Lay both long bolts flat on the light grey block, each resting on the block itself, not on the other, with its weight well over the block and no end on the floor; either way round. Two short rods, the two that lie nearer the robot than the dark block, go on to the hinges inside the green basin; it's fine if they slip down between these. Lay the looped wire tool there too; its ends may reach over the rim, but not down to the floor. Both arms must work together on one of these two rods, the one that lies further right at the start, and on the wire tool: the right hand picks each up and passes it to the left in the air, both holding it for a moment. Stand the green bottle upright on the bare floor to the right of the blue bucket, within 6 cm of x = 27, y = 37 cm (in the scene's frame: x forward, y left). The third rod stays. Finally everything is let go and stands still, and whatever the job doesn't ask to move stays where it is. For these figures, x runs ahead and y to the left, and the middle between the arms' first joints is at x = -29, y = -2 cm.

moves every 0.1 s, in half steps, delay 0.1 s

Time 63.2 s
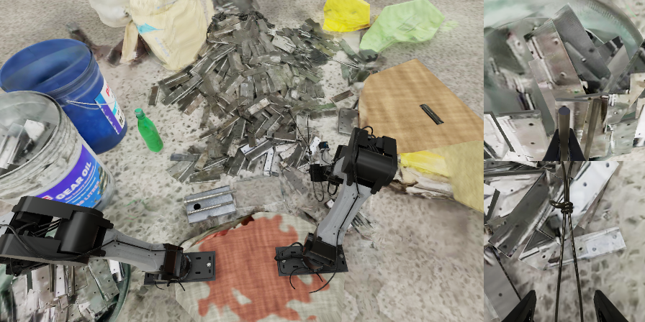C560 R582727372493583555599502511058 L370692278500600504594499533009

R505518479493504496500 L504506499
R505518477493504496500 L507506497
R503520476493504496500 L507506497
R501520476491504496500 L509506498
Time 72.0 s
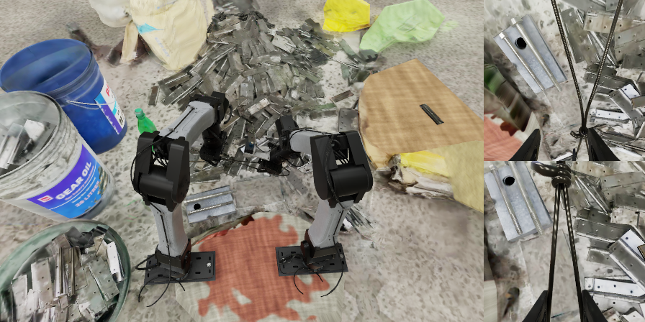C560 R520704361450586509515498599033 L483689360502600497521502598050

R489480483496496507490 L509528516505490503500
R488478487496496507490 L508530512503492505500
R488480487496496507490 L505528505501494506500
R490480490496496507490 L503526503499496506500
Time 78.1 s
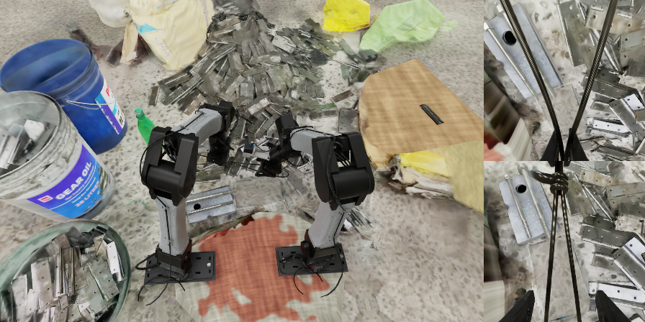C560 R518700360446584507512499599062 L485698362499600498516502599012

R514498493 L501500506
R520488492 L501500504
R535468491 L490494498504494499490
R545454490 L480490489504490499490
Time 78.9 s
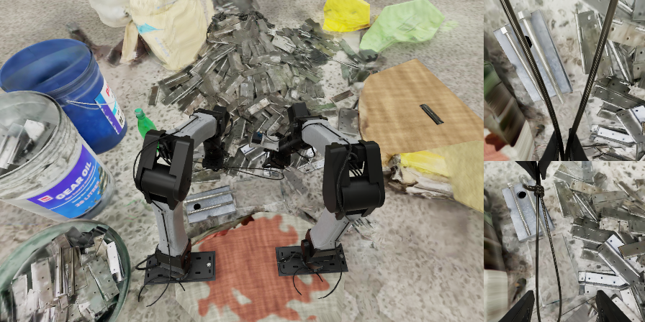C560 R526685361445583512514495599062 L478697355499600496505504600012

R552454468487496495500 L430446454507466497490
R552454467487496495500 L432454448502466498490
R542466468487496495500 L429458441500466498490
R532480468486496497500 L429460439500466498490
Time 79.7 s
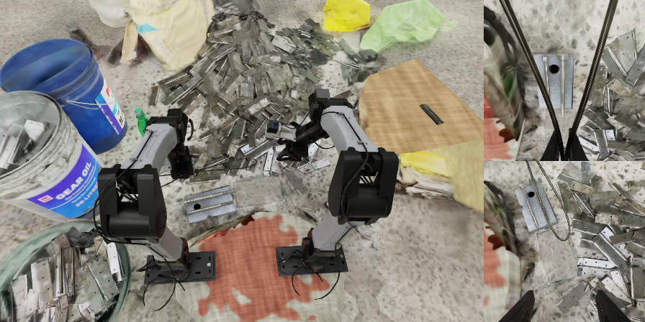C560 R535672359445583509513497599062 L456686340500600499469501595012

R509510486493500496500 L434478438500472500490
R511510488493500496500 L433482434500474500490
R511512488493500496500 L431484433500476498490
R511512488493500496500 L432486436502478498490
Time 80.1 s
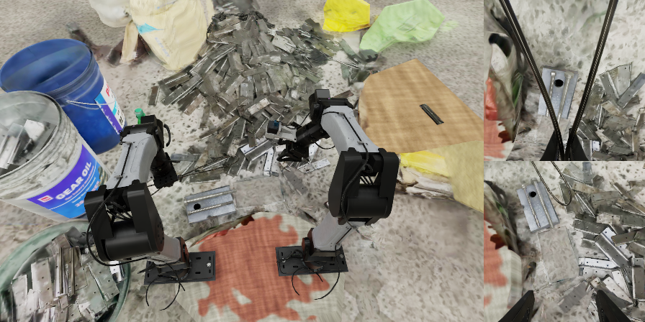C560 R535672359445583509512498599062 L444683332500600499452501588012

R510512490493500496500 L434488436502480498490
R510512490493500496500 L438488439502480500490
R510512490493500496500 L438488439502482500490
R510512490493500496500 L438488439502482500490
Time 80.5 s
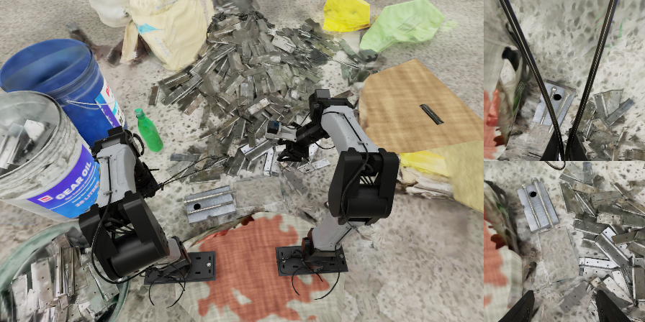C560 R535672359445583508512498599062 L432682323500600499439501579012

R510512490493500496500 L436490439502482500490
R510512492495500497500 L436490439502482500490
R508512493495500497500 L438488439502484500490
R505510495 L437488441502486498490
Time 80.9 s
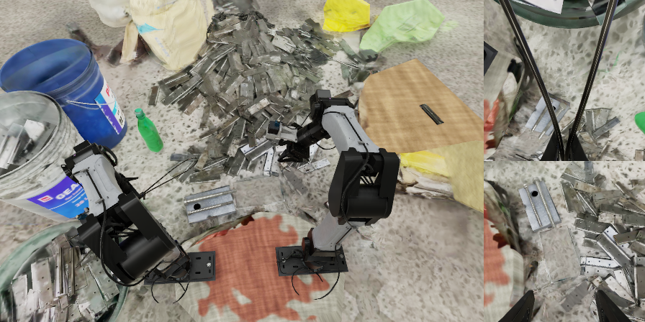C560 R535672358445583508512499599062 L421682313501600499427501569012

R505510495 L437486441504490499490
R505510497 L436486445504492499490
R505510497 L439488443506494499490
R504510499 L441488444508496500490
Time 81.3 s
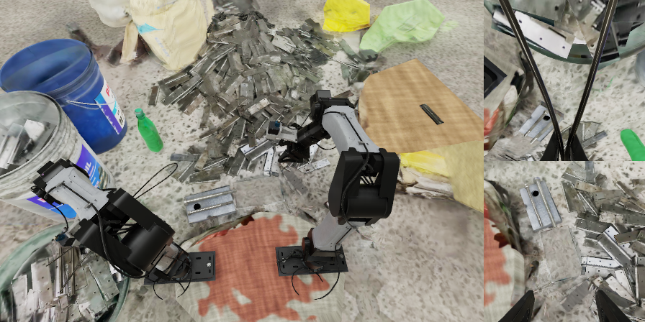C560 R535672357445583507512500599062 L410681302502600499420503560012

R504510499 L441490442508500500490
R504510499 L443490444510502500490
R504510499 L441490444510504500490
R504510499 L441490442510504500490
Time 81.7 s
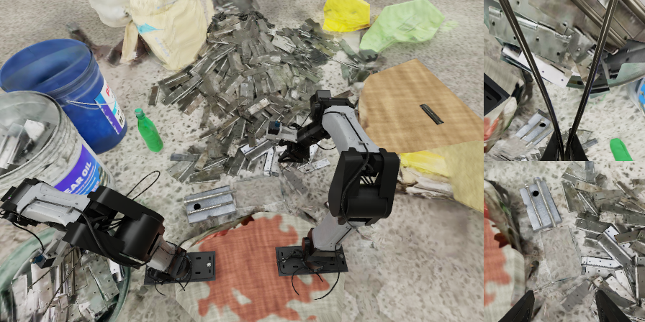C560 R535672357445583507512500599062 L401681291504600501416503555012

R504510499 L439490442510504500490
R504510499 L441490442510504500490
R504510499 L444490440510502500490
R502508498 L444490440512502501490
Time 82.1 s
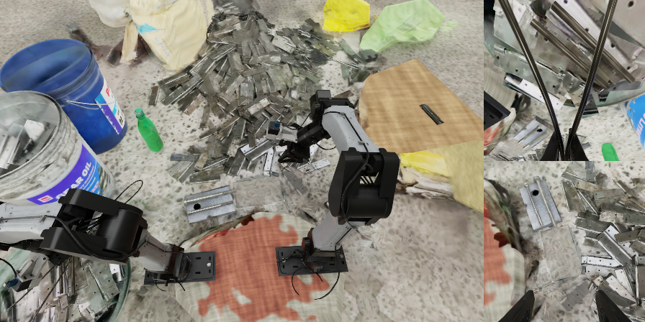C560 R536673357446584507512500599062 L391681280505600504415503552012

R502506498 L444490440512502501490
R500504498 L444492440510502500490
R500504498 L447496443510502500490
L452500446511500498490
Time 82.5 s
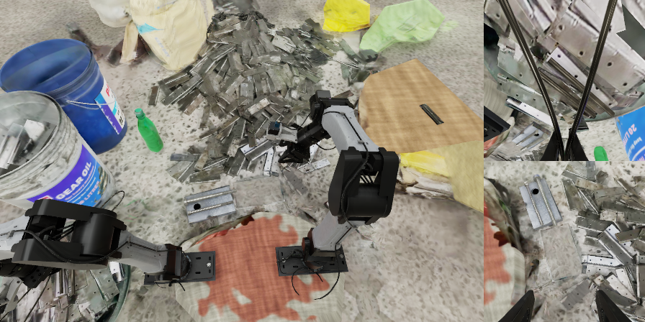C560 R536673357446584506512500599062 L381682269506600506413502550012

R500504498 L457508452511498498490
R500504498 L461512454511498498490
L465522462510498500490
L469528466510498500490
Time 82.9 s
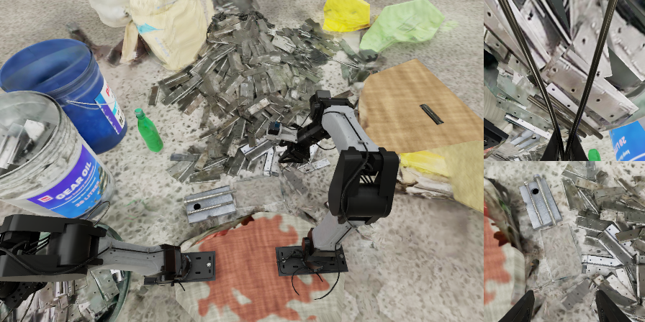C560 R536673357446584506512500599062 L374685261509599509412503547012

L475528476510498502490
L475522482509498504490
L480520489507498508490
L481520494506500510490
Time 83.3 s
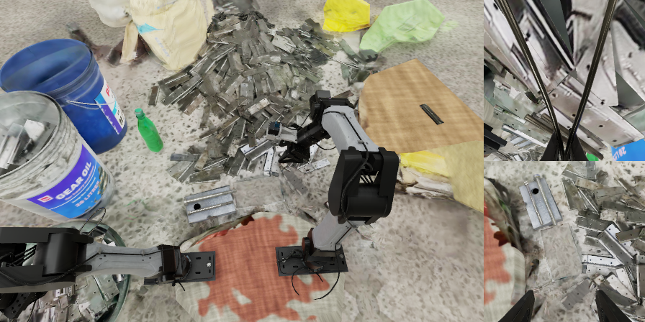C560 R536673357447584506512500599062 L373691258512598512411505545012

L484520497504500509490
L490524498505500507490
L494522499505500505490
L494518499505500505490
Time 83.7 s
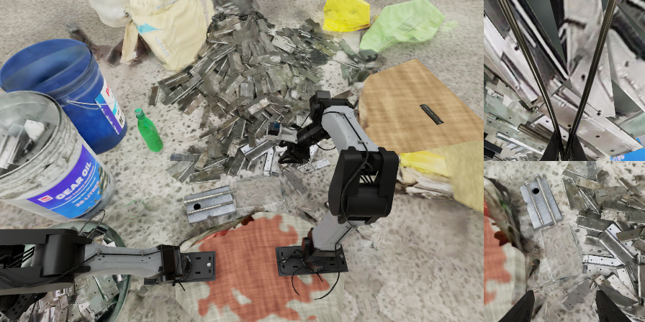C560 R536674357447584506512501599062 L371694257510599512411503545012

L494514499505500505490
L494512499505500505490
L496510499505500503526
L496506499505500503526
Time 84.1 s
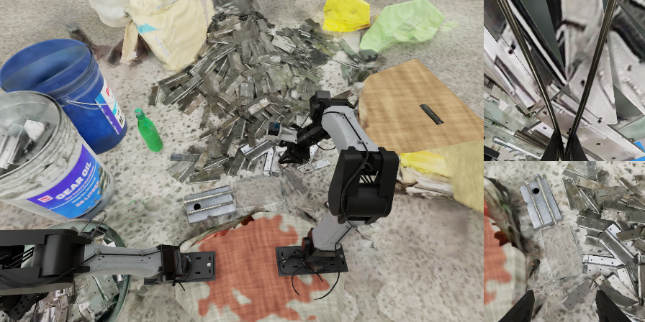C560 R536674357447584506512501599062 L371695257509599512411503545016

L498504500503500503520
L494504501505500505500
L494488501503502505500
L496474501
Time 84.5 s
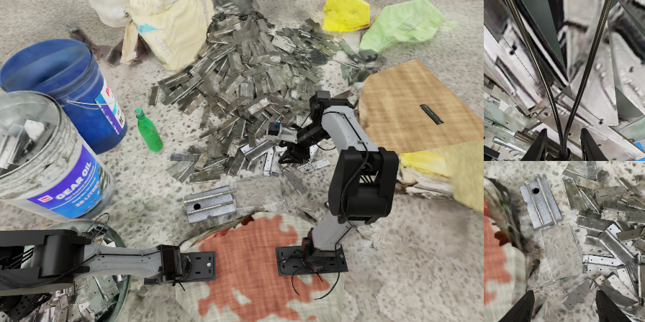C560 R536674357447584506512501599062 L371695257509599513411503545036

L496444499499502506500
L496424499494502509500
L498428500494500509500
L502426498492500510500
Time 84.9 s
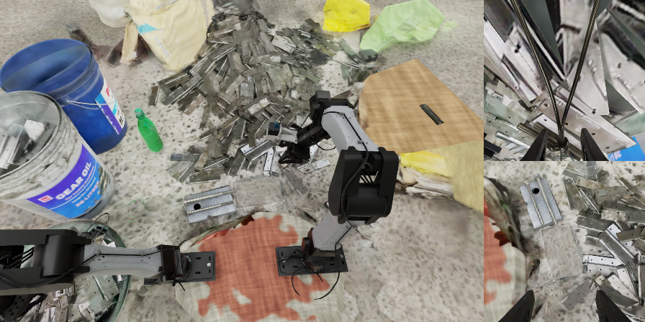C560 R536674357447584506512501599062 L370690257508599511411502545036

L502428500490500510500
L502430500490500510500
L500434500490500510500
L502442498492500510500
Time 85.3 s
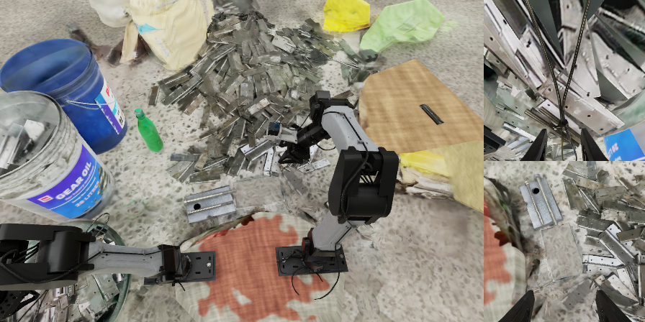C560 R536674357447584506512501599062 L370683257507600507411503546036

L502450498492500508500
L502452498492498508500
L498452498492498510500
L498452498491500512500
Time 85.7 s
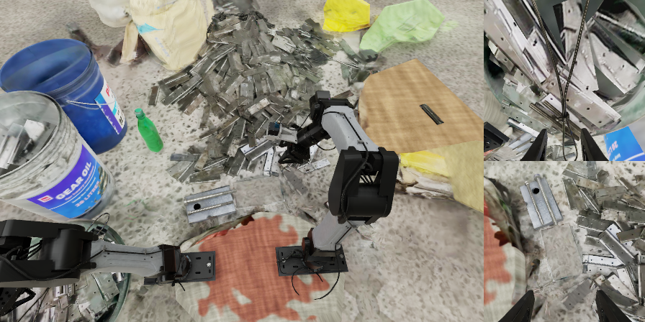C560 R536674357447584506512501599062 L370679257506600504411504545036

L498452498493500513500
L498456498494500511500
L498464498495500511500
L498470498496500509500
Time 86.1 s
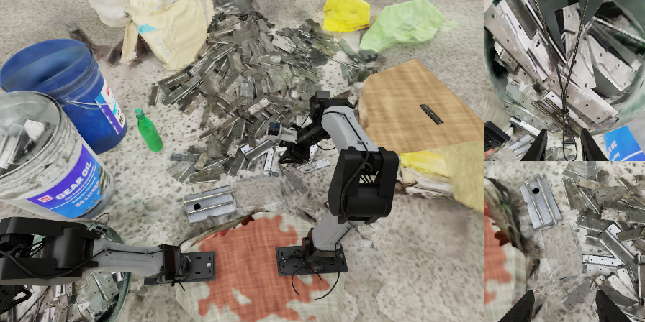C560 R536674357447584506512501599062 L370677257505600502411503546036

L498472498498500510500
L498472500498500508500
L498472500498500508500
L498472500498500510500
L498474500498500510500
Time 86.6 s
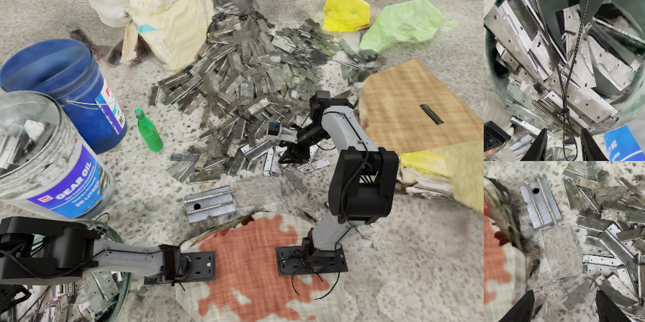C560 R536674357447584506512501599062 L370676257505600502411504546036

L498476500498500510500
L498476500498500510500
L498476500498500510500
L498476500498500510500
L498476500498500510500
L498478500498500508500
L498488500
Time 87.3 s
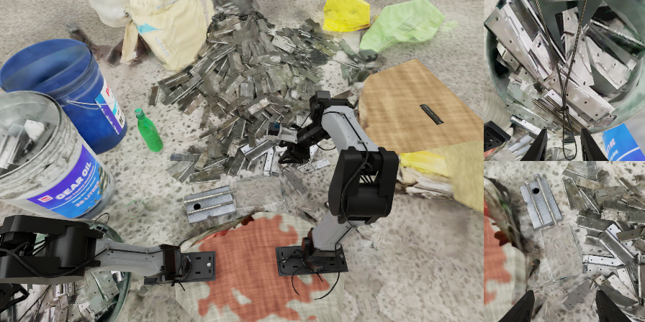C560 R536674357447584506512501599062 L371673257501600501411501545036

hold
L498502500
L498502500
L498504500
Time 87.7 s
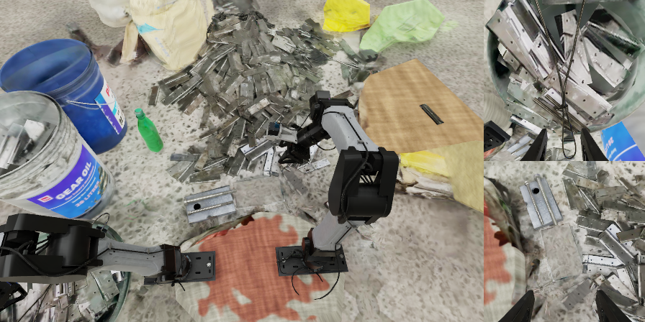C560 R536674357447584506512501599062 L371673257501600501411500545036

L498504500
L498502500
L498502500
hold
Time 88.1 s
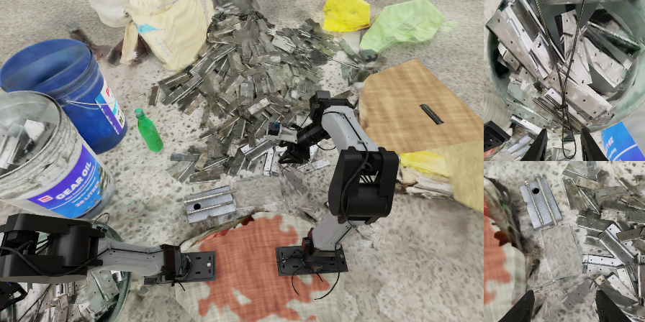C560 R536674357447584506512501599062 L371673257501600501411500545036

hold
L498504500
L498502500
hold
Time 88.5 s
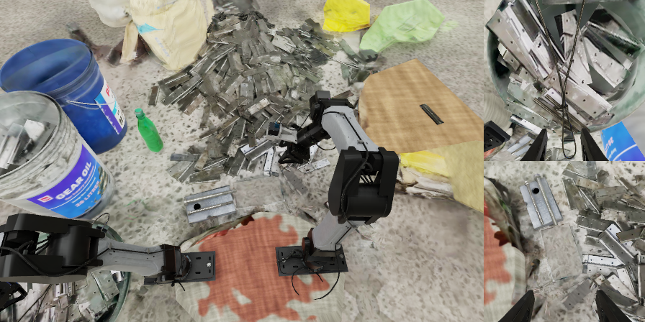C560 R536674357447584506512501599062 L371673257501600501411500545036

L498502500
hold
L498502500
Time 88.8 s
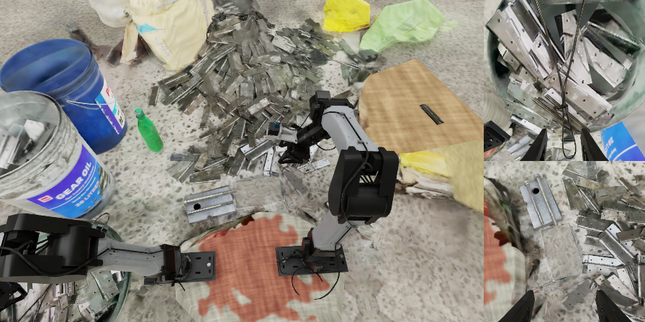C560 R536674357447584506512501599062 L371673257501600501411500545036

done
